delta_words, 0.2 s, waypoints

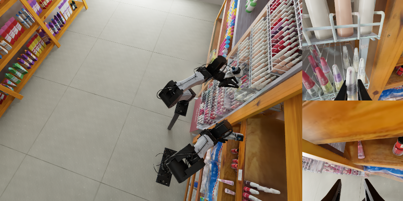R 463 893 173, 78 60 19, -11 43 -89, 38. L 504 755 418, 87 15 -47, -48 3 -88, 17. Camera 1019, 0 92 39, 100 0 0

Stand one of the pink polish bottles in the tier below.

R right 34 down 28 away 7 tipnear 16 cw 1 tipright 18 open 2 L right 5 down 12 near 2 tipnear 1 ccw 1 tipleft 1 close 17
